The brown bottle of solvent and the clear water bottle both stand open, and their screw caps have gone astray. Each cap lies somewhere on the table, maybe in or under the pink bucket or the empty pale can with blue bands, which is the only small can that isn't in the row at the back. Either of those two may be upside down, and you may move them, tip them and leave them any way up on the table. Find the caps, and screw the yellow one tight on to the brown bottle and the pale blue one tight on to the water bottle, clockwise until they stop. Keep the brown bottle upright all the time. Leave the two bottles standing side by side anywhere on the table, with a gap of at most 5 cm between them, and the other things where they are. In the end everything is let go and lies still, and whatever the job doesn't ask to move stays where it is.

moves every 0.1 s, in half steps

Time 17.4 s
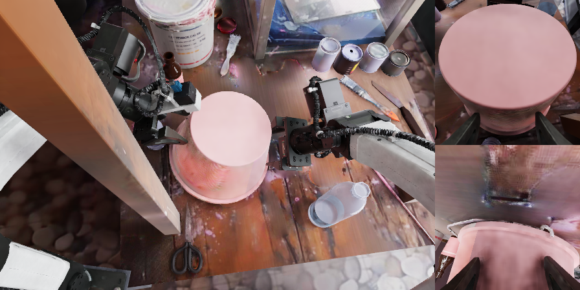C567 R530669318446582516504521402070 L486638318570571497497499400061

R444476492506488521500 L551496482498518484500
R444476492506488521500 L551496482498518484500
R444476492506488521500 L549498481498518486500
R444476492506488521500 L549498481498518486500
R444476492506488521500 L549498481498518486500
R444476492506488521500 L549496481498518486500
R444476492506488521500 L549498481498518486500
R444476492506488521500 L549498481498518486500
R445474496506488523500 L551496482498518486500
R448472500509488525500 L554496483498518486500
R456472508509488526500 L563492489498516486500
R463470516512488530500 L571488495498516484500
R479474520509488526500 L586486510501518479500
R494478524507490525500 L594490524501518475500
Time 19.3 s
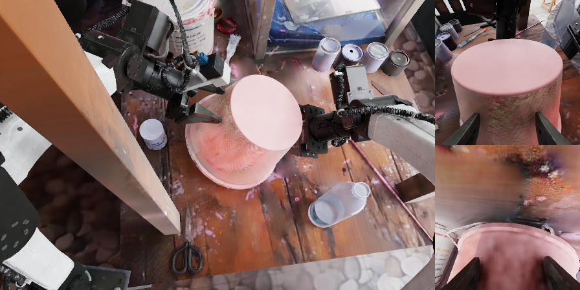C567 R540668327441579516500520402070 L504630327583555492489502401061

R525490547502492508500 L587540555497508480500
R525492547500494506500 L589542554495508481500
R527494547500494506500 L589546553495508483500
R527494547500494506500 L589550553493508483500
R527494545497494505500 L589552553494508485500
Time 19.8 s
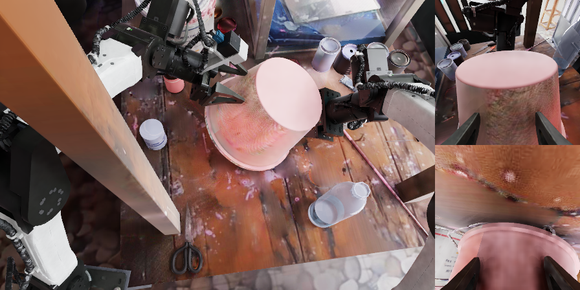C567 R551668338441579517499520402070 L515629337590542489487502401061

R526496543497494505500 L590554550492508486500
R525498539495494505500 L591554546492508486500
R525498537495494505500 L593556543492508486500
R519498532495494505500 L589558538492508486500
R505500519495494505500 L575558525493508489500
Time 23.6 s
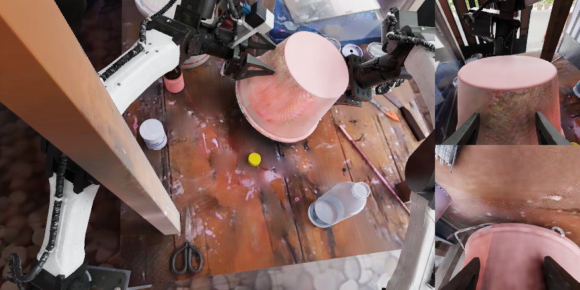C567 R570667358448584518501521402070 L531631355595530490489501401061

R496528486486498495500 L497622513498492521500
R496528485486498495500 L492620517498492521500
R494528485484498496500 L488616518499490521500
R491528482485498498500 L488604518501490518500
R493530481485498498500 L489594520505492517500
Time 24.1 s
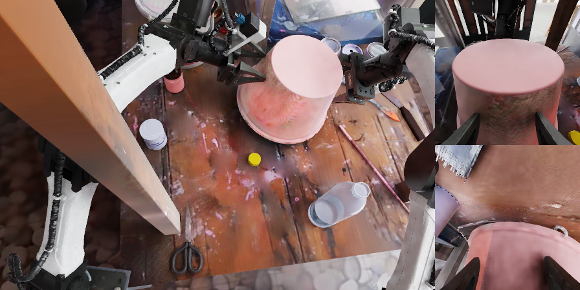C567 R572667359452586519501522402070 L526640356593536492493497400061

R496534478483498498500 L491576519506492513500
R500534477482498496500 L494562522509492512500
R507534479482500496500 L490558525509492510500
R511534478482502496500 L493544527510494508500
R512534476482502496500 L494536524512494505500
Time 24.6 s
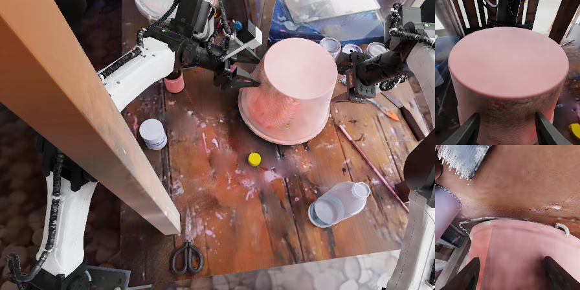C567 R572667360452586519501522402070 L524644356592539494495496400061

R512534476482502496500 L494534524512496505500
R514534475482502496500 L492532525511496503500
R514534475482502496500 L495526526511496503500
R512534476482502496500 L497526526511496501500
R512534482487502497500 L498524523511496501500
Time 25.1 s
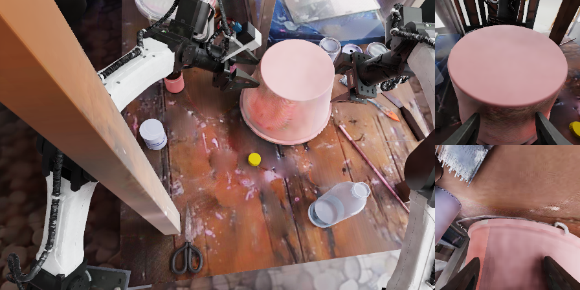C567 R573667360452586519501522402070 L524645357591540495496496400061

R509532489489500497500 L498520523513498501500
R511530493491500498500 L499520525512498499500
R511532493491500498500 L499520525512498499500
R511532493491502498500 L498520523512498499500
R508530492491500498500 L500520523512498499500
R508532492491500498500 L500520523512498499500
R508532492491500498500 L500520523512498499500
R508530492491500498500 L499520525512498499500
R510532491491500498500 L499520525512498499500
R510532491491502498500 L500520523512498499500
R510530491491500498500 L501520520512498499500
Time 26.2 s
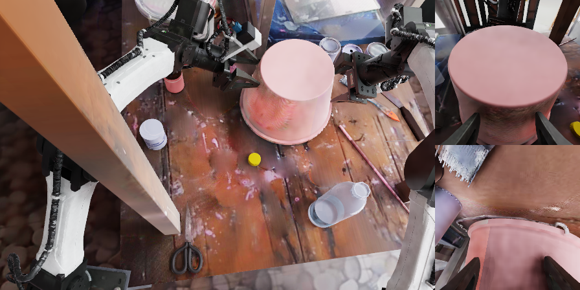C567 R573667360452586519501522402070 L524645357591540495496496400061

R508530492491500498500 L501520520510498499500
R508532492491500496500 L501520520510498499500
R508532492491500496500 L501520520510498499500
R510532491491500496500 L501520520510498499500
R511532493491502496500 L499520521510498499500
R511530493491502496500 L501520520510498499500
R510532491491502496500 L501520520510498499500
R510532491491500496500 L501520518510498499500
R510532491491500496500 L499520521510498499500
R510532491491502496500 L499520521510498499500
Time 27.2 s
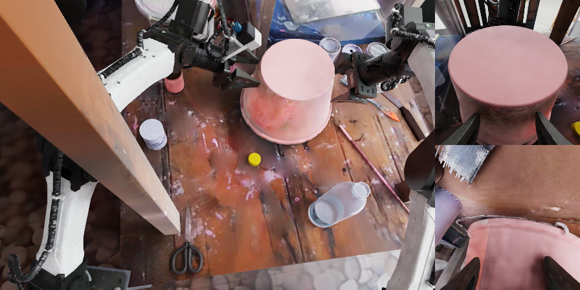C567 R573667360452586519501522402070 L524645357592540495496497400061

R510532491491502496500 L501520518508498500500
R510532491491502496500 L501520518508498500500
R510532491491502496500 L501520518508498500500
R510532491491500496500 L501520518509498502500
R510532491491500496500 L501520518509498502500
R510530491491500496500 L501520518508498500500
R509528494491500498500 L501520518508498500500
R509526494493500498500 L501520518508498500500
R508524492493500498500 L500520516506498500500
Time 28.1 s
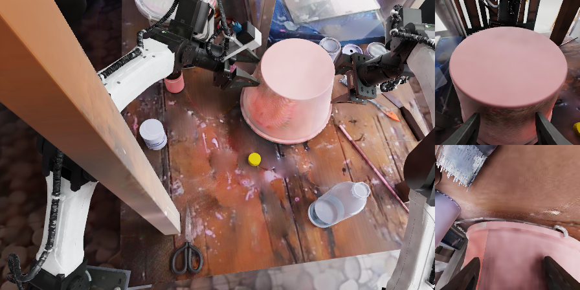C567 R573668360452586518501521402070 L524645357592539496496499400061

R506522492493500498500 L500522515507498502500
R506522492493500498500 L500522515507498502500
R507516479487500497500 L494520510503498503500
R506512467482500496500 L489516507501500504500
R512494459486494493500 L472496505504498499512
R519476455491488488500 L457472501509498494512
R532452444504470476492 L425440498515492488519
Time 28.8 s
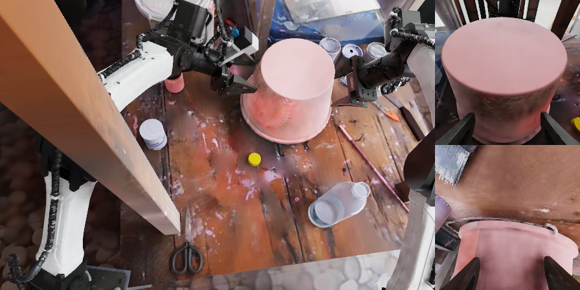C567 R573668357452586515503518402070 L523648356591541495496496400072

R546430434516456467492 L401390500529488478513
R559408413527436453490 L379358498538484473510
R568396401533420445494 L370352496542482472500
R569402394532410442500 L365394497538476479500
R566418391528406443500 L362438504532470487500
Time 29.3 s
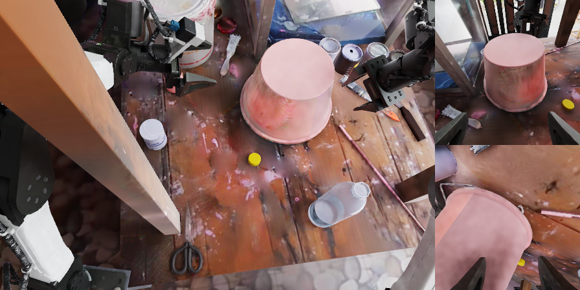C567 R578655345463592514542530414057 L498634354594533513510509401087

R542442395519402447500 L358484520526462495500
R521456401514400451500 L356508533523456502500
R495468412510396454500 L353514546523452502500
R473474416509392458500 L352514557524448504500
R460474422508390461500 L371510560522452498500
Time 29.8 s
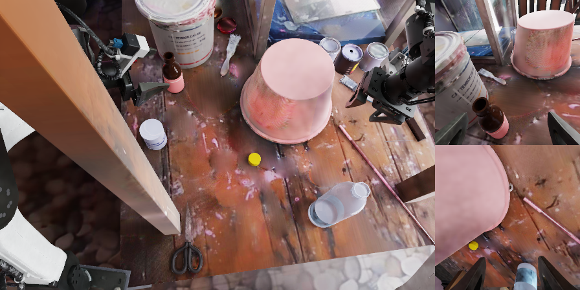C567 R576647330478597510590524465057 L467642358585532542539515409087

R461472426508390461500 L390508559519456495500
R468472428508392461500 L435516549515470488500
R470476429507392459500 L468534542509480481500
R471478431509392456500 L502562531502492477500
R471480438509394456500 L520574519497500474500
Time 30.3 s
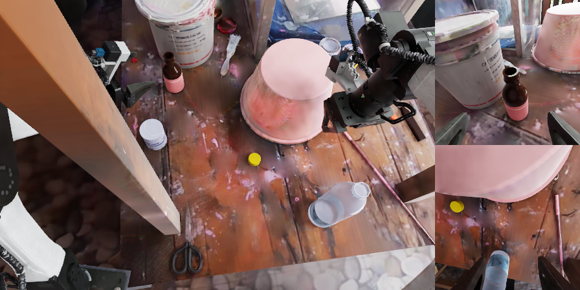C567 R562645321489599505595509531057 L457652364580524554553512416087

R472480441511394456500 L528562513496504476500
R473480447511394456500 L533550506498508478500
R472482452513394457500 L532530502499508482500
R470480458516394458500 L523522500498506486500
R465488476517398464500 L513510501500504492500
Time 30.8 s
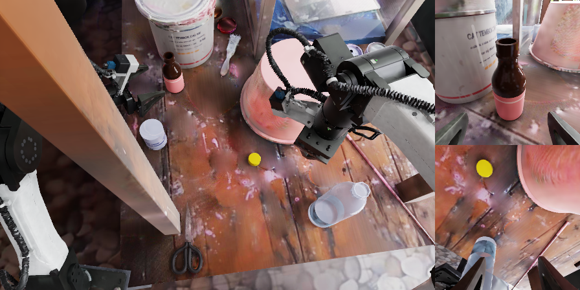C567 R548645310502600507554493584057 L461663364583519552553501415087

R458494497519402472500 L506504500503504495500
R457510516516408481500 L506508498499502496500
R459526526511412487500 L504516499493502498500
R462544529503416489500 L504516499493500498500
R460564529497416488500 L504514499
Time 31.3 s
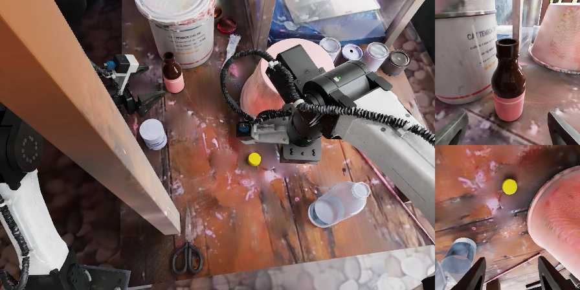C567 R537648312500599514501486599057 L461663364584519552553500415087

R457574526493416489500 L504514499
R453570525492416492500 L504514499
R451562526495418495500 L504514499
R450556528495418497500 L504514499
R453550527496426499500 L504514499
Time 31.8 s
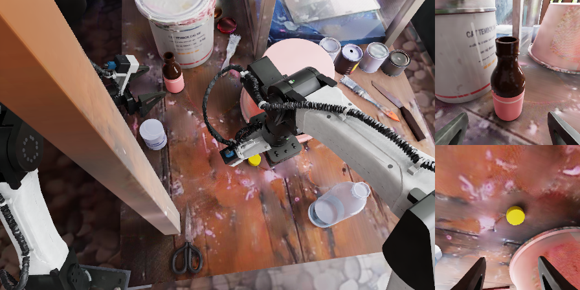C567 R528662316497600505455494589057 L462664364584519551553498415087

R459546526498434499500 L502510499
R472534518498450499500
R483524513499464496500
R492512508501478496500
R497506505501488496500
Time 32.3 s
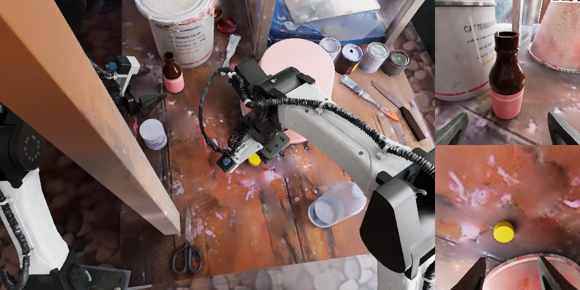C567 R523667318495600503435495576057 L462665364584519551552497415087

R507504496498494492500
R514506490495496489500
R514506490495496489500
R514506490495496489500
R514506490495496489500
R514506490495496489500
R514506490495496489500
R514504490495496489500
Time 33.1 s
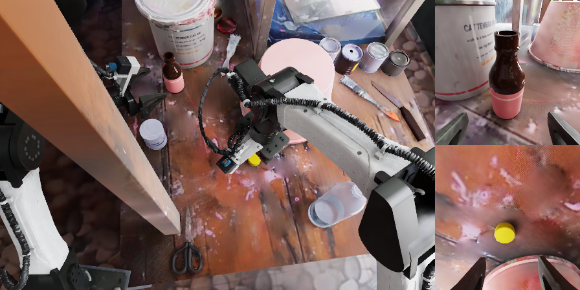C567 R523668318496600501433496574057 L462665364584520551552497415087

R514504492497498490500
R514502496498500492500
R510500499
R510500499
R511502501
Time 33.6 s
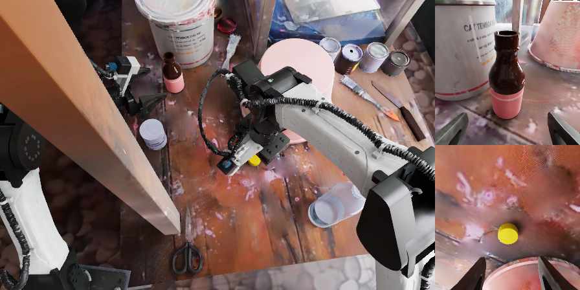C567 R523668317497600500433498574057 L462665364584520551552497415087

R511502501
R510502499
R510502499
R511502501
R511502501
R511502501
R510502499
R511502501
R508502500
R508502500
R506502500
R506502500
R506502500
R506500500
R506500500
R502504508504500499500 L504492507506500500500
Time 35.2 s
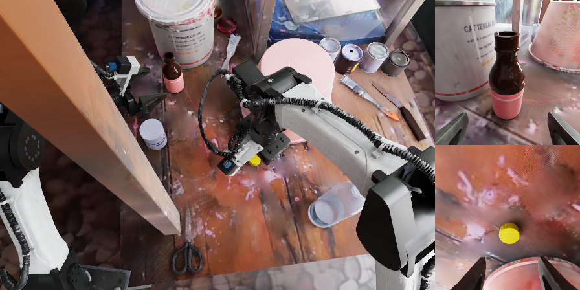C567 R524668317498600500433499574057 L462665364584519551552497415087

R498508515509500502500 L506486513512498499500
R493518519509500504500 L516488521514498496500
R489530522511500503500 L526494526513496494500
R492546517509500502500 L538502531511496493500
R495554512506500500500 L538506531511494493500
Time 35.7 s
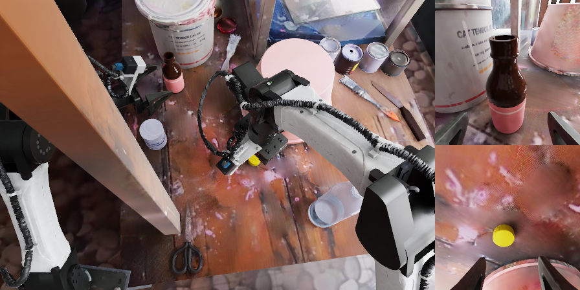C567 R523670318497600502433496574057 L466666366585515551551500414087

R496548509506500500500 L526502528509494494500
R496540507506500500500 L519500524507494494500
R498534507506502500500 L515498525505492495500
R498532507 L515500523505494495500
R501530504 L515504519503494497500
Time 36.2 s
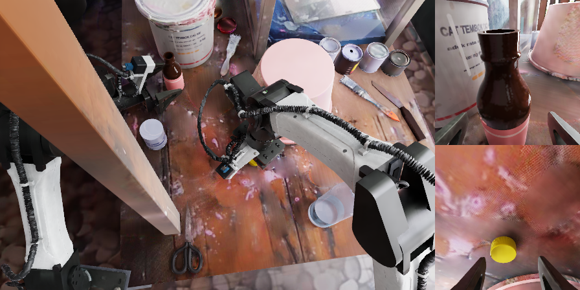C567 R522676318497600502432496574057 L472668370586510550550501414087

R501528502504502499500 L512506515501494498500
R502522501 L506502513499494498500
R501518504 L501500512500494500500
R506516498501502496500 L498502509498494501500
R509514494498502494500 L498508507496494501500
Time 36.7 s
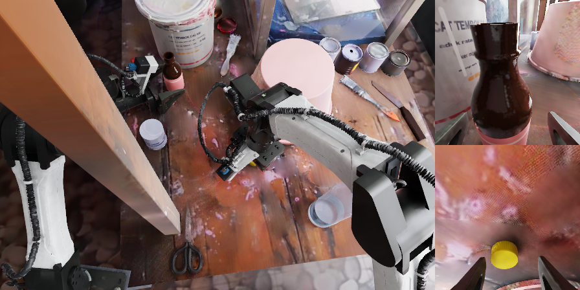C567 R522678318497600502432496573057 L473669370586509550550500413087

R511514489496502495500 L499512504494496502500
R512512491496502495500 L499512504494496502500
R512512491496502495500 L499512504494494502500
R512512491496502495500 L498512507494494502500
R512510491496502495500 L498512507494494502500
R512510491496502495500 L499512504494496502500
R510510491496502495500 L499512504494496502500
R510510491 L500512506494494502500
R510510491 L498512507494494502500
R508508492 L498512507494494502500
R508508492 L499512504494496502500
R508508492 L499512504494496502500
R508508492 L499512504494494502500
R508508492 L498512507494494502500
R508508492 L498512507494494502500
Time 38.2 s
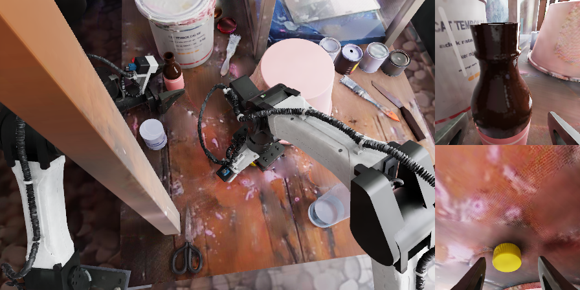C567 R523679317499600501432498573057 L473669370586509550550500413087

R506506492 L499512504494496502500
R505504495 L499512504494496502500
R503502497 L500512506494494502500
L498512507494494502500
L498512507494494502500
L499512504494496502500
L499512504494496502500
L499512504494494502500
L500512506494494502500
L498512507494494502500
L499512504494496502500
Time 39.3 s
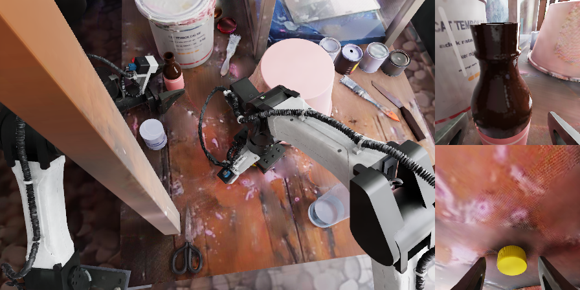C567 R524680316500600500432500574057 L473669370586509550550500413087

R500500500500500500489 L500512506494496502480
R500500500500500500489 L498512507492496502480
R500498500500500500483 L498514509492494502475
R500498500500500500489 L496516509492494502485
R500500500500500500483 L496516509494494502481
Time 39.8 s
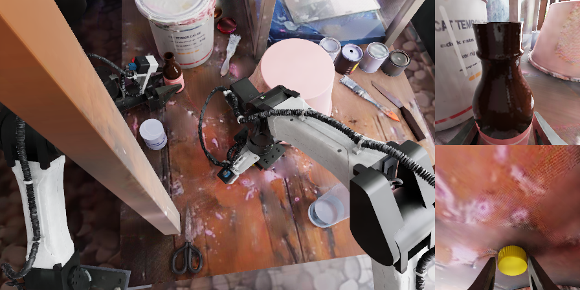C567 R524680316500600500432500574033 L473669370586509550550500414052

R499500502500500500488 L496518509494496502488
R500500500500500500478 L496518507492496502465
R499498502501500502478 L496518507492496502465
R500498500500500500471 L495518505492496502460
R501498498500500500471 L495518505492496502460
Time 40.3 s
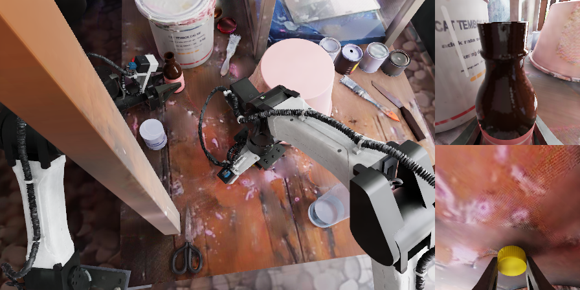C567 R524680316500600500432500574030 L473669371586509550550500414049

R507490488495500497471 L496518501486496502460
R513482480490500494490 L496516501482496503490
R514460475490498494490 L502498493480500503490
R514440474490496494490 L510478485480504501490
R503414472498490499490 L530454467482516503490
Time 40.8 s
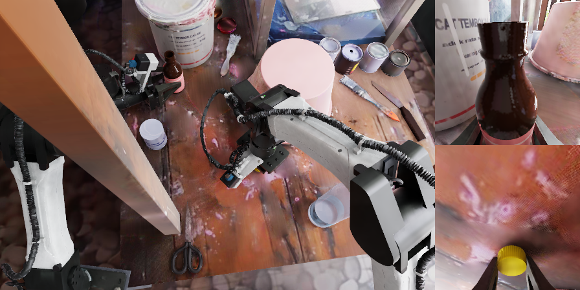C567 R526679312504600494433507574030 L473669371586511550550497414049

R491390475505484505490 L550434447486528502490
R486366462511474509490 L573416424494540500490
R482344455516466512490 L586400410504548499490
R484336448516462514490 L586400398510550497490
R487342444514460513490 L581410387512550497490
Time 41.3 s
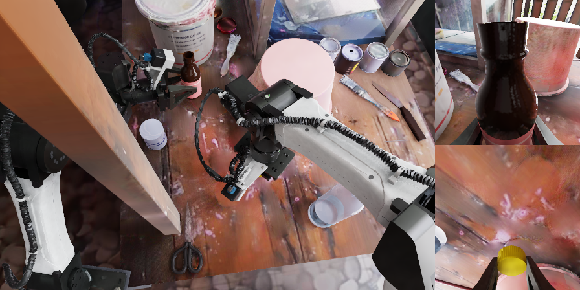C567 R524662304504600495424506565030 L486659361594514531532489406049

R490350441513460511490 L570426377512546497490
R491354438513458511490 L562436371512544497490
R491364442513460511490 L553444367515542496490
R489370451514464513490 L546448365521540494490
R489396468513472511490 L540456365526538491490
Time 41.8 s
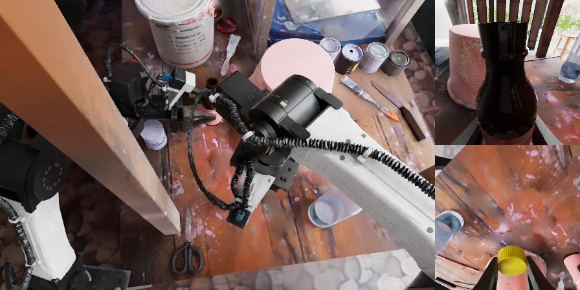C567 R520640293499600501411499545030 L500653336599512503505490401049

R490418480513478511490 L536460364532536489490
R492446494511486509490 L533470369532534487490
R493458504509490510490 L533478371532532487490
R491466511509492510490 L533492377528530488490
R489472513508494508490 L534502381525530487490
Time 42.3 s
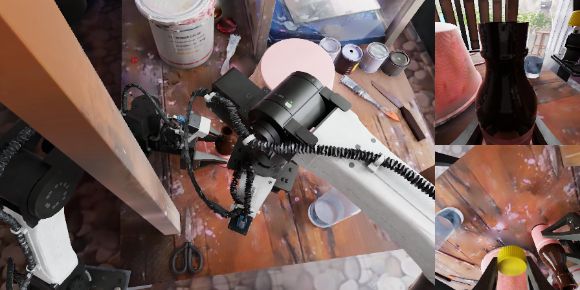C567 R518635291498600502408497540030 L507657311598510484485495401049

R487482514506494507490 L529512399522526488490
R485488514505494505490 L522526413518522489490
R486494516503494503490 L511538441511514493490
R486496516503494503490 L504538460507510496490
R486494516503494503490 L501526479507506496490
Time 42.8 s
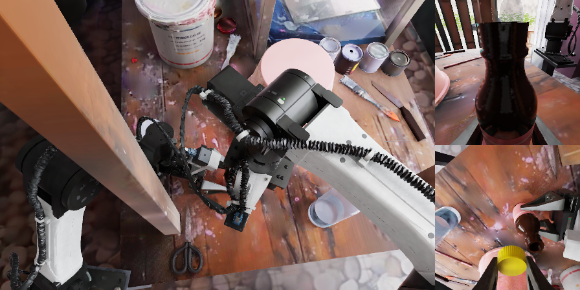C567 R517636293499600502408498540030 L512666298596508474474499404049

R486494516503494503490 L498522486505504496490
R484494517503496503490 L499514488505504496490
R486496516503496503490 L499510490505502496490
R486496516 L500498492505502496490
R486494516503496503490 L500498492
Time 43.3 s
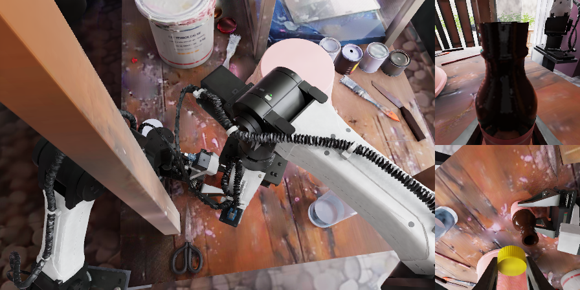C567 R516639294500600500408500539030 L511669298596508474473500404049

R484494517503496503490 L500502492499502502490
R484494517503496503490 L497508490495502504490
R487496514 L497508490495502504490
R487494514 L497508490495502504490
R489490513503496503490 L497508490495502504490
